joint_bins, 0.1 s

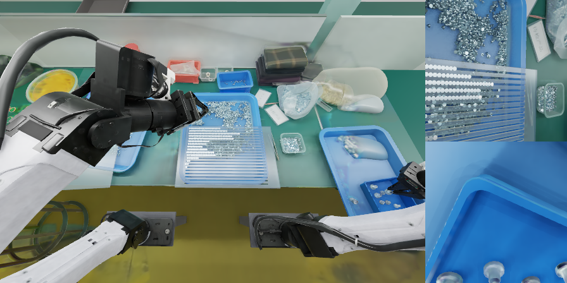R joints -67 114 85 -65 6 -13, 125 -562 48, -11 2 -99, -80 -60 8, 8. L joints -24 66 61 -41 18 -43, 278 52 225, 48 -55 -68, 3 -77 64, 62. Camera 52 2 559, 41 1 -91, 1 -100 0

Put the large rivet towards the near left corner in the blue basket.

128 132 122 135 128 129 0 128 128 128 128 128 128 172
